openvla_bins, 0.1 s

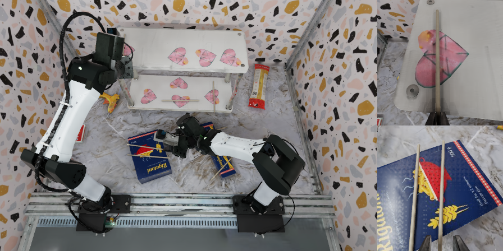R -92 88 904, -75 22 62, 11 -89 45, 23. L -232 -207 766, -7 -37 93, 100 -5 6, 6. Camera 946, 1 -46 -89

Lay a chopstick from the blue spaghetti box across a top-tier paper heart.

129 131 132 126 130 128 64 127 130 128 126 127 128 59
